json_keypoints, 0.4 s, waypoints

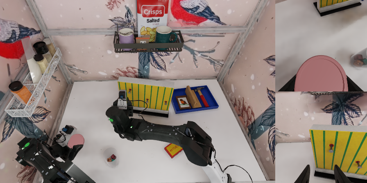R 384 135 235, 99 0 -16, -1 -100 -4, 43. L 194 363 150, 62 -42 -66, -56 -83 0, 74. Camera -121 64 888, 65 0 -76, -2 -100 -1
{"right": {"points": [265.8, 135.3, 254.5, 384.5, 166.2, 236.0, 383.9, 103.6, 233.5]}, "left": {"points": [119.5, 413.9, 228.5, 168.0, 324.1, 149.8, 220.9, 401.8, 149.8]}}

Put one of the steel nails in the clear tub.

{"right": {"points": [331.3, 128.0, 220.5, 452.7, 137.6, 197.8, 441.8, 76.4, 198.8]}, "left": {"points": [119.5, 413.9, 228.5, 172.1, 330.1, 149.8, 216.8, 396.0, 149.7]}}
